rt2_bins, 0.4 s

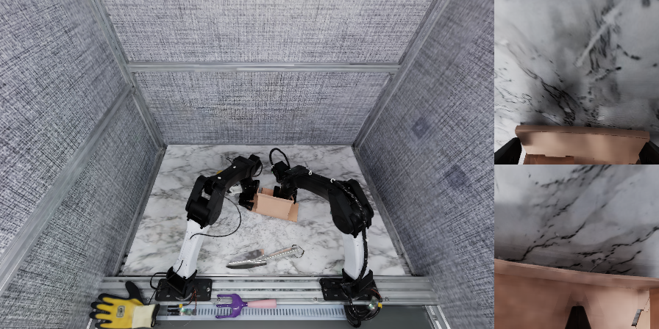R 352 -86 16, 6 11 -99, -20 -97 -12, 0. L 365 47 19, -11 -20 -97, 96 -26 -6, 92. Camera -124 72 881, 64 0 -77, 0 -100 0

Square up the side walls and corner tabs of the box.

0 128 128 128 128 128 128 255 128 128 127 127 124 128 0
